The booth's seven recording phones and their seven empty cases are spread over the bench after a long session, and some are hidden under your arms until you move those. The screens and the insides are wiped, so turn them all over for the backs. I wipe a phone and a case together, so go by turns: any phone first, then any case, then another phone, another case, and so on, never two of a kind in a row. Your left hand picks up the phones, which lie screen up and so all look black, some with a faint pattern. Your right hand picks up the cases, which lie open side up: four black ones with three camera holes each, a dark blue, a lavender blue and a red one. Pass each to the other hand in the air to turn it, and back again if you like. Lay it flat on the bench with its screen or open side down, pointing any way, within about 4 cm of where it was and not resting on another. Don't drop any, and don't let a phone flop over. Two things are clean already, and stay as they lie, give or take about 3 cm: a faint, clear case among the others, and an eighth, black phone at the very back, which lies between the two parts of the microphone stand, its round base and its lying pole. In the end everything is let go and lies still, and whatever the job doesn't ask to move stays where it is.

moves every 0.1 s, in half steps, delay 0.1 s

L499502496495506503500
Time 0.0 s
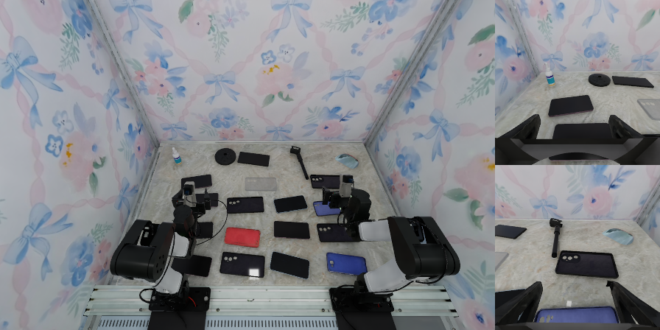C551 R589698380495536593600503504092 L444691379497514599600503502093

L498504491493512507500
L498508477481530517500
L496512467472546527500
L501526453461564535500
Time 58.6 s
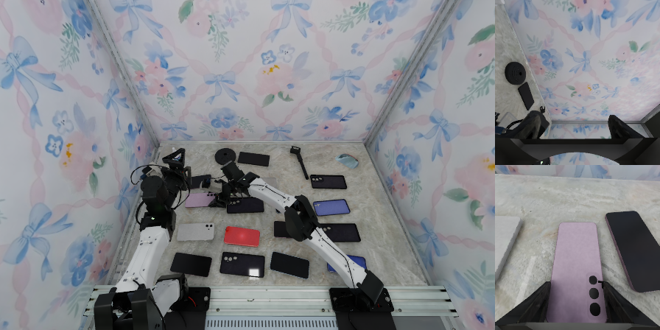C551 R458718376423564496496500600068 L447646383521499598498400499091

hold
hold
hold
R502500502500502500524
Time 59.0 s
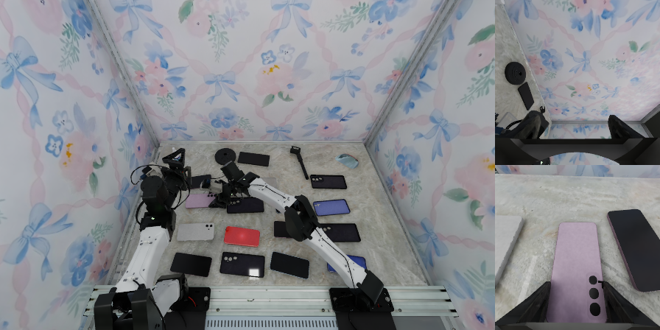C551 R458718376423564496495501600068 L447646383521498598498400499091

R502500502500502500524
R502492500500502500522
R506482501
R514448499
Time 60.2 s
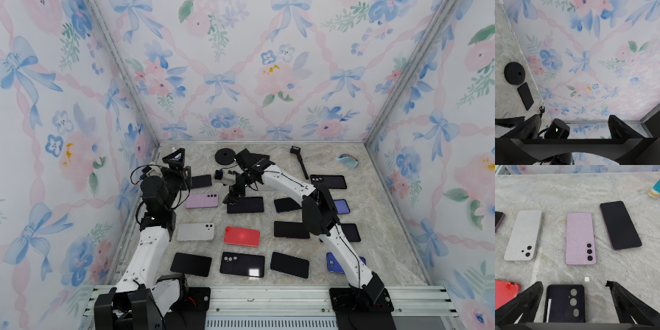C551 R482703375434575496500505600091 L447645383521498598498400498091

R666498470509496461500
R630494471510494469500
R600494476509494475500
R561496489507496483500
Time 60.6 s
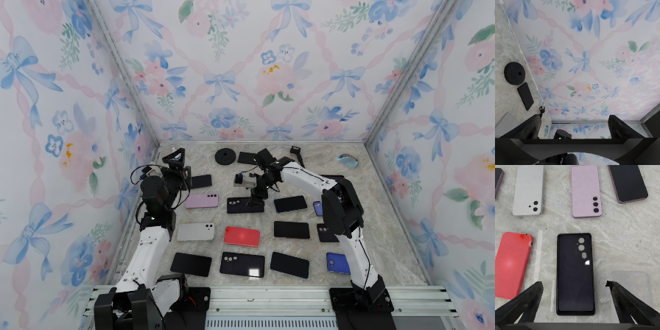C551 R501703371444583497500504600091 L447645383521498598498400498091

R538500493505496487500
R525500499504498489500
R523498498504498491500
R523498498502500490500
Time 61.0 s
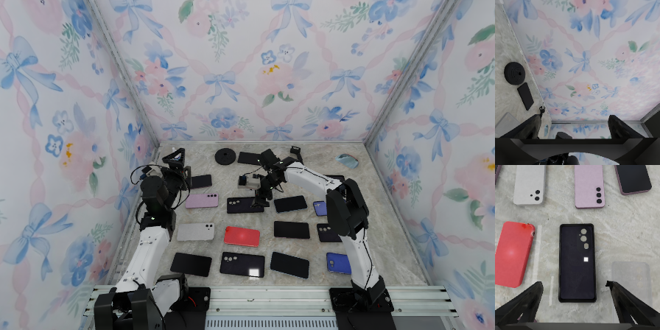C551 R505703370447585498499502600091 L447645383521498598498400498091

R521498498501500492500
R519496497501500492500
R514494499
R508494500
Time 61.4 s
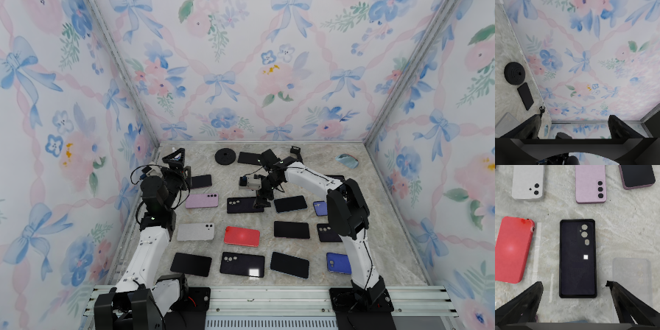C551 R507703369450586498499502600091 L447645383521498598498400498091

R504498501
hold
hold
hold
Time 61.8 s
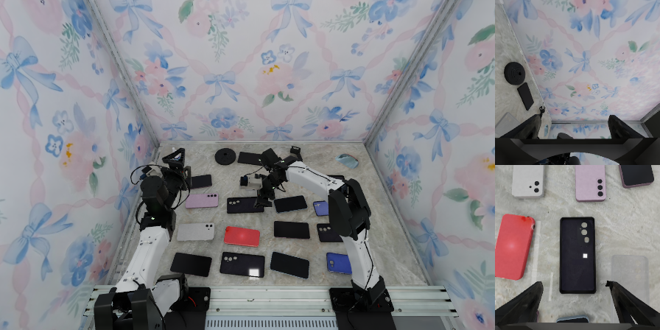C551 R508703369450587498499501600091 L447645383521498598498400498091

hold
R492516500
R484530501
R471552501500498502500
R463572503
R465574502
R470568496
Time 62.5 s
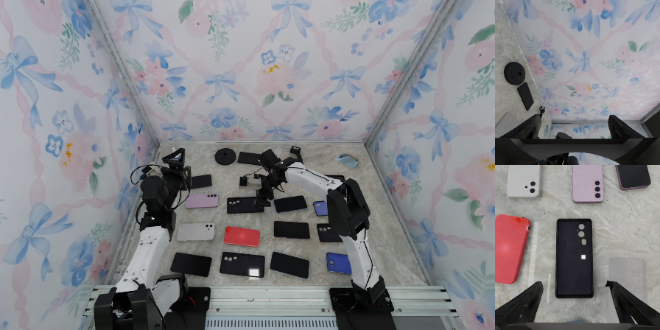C551 R506705371449586500498499600091 L447645383521498598498400498091

R481550494
R484534497
R487532495
R489534494
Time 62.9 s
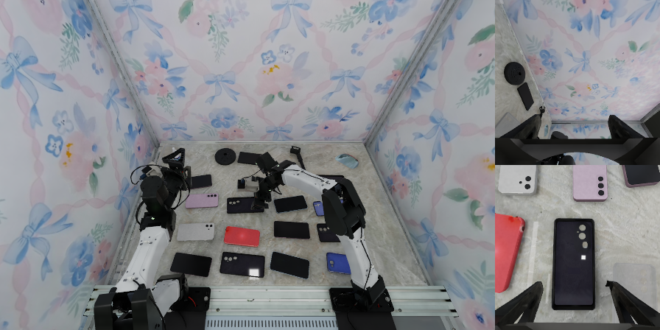C551 R504708371449586500498499600091 L447645383521498598498400498091

R489534494
R491532494
R495534495
R498528498
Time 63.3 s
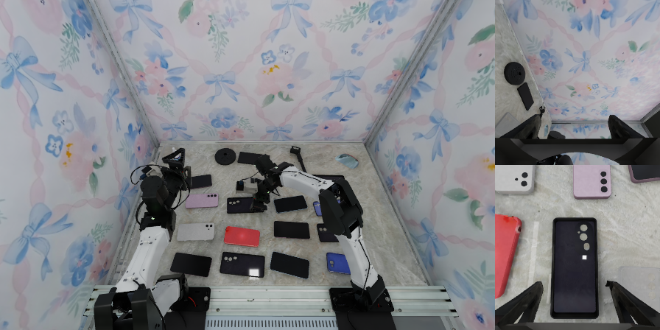C551 R503712370450586498498501600091 L447645383521498598498400498091

R500528500
R498530502
R497524504
R497514504
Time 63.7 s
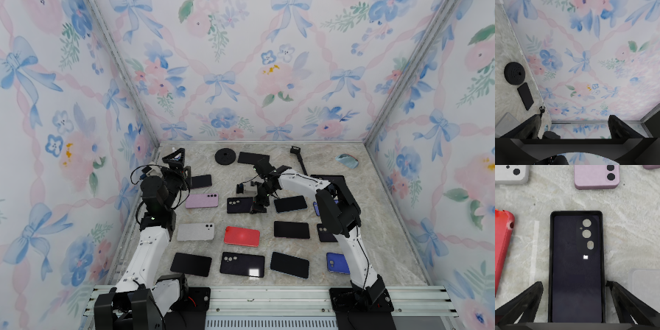C551 R503717370450587498498502600091 L447645383521498598498400498091

R497502504
hold
hold
hold
